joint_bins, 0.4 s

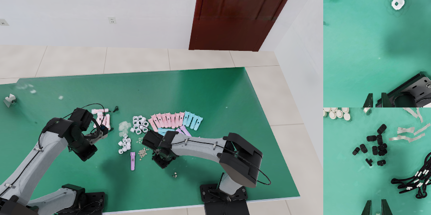R joints 59 95 58 -49 0 17, 150 -60 48, 4 5 -100, 68 -74 -1, 14. L joints -17 70 59 -79 0 28, 171 255 145, -1 0 -100, -71 -70 1, 12. Camera -85 -31 900, 52 -3 -85, -7 -100 0

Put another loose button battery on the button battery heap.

135 100 99 130 131 183 40 128 128 128 128 128 128 32
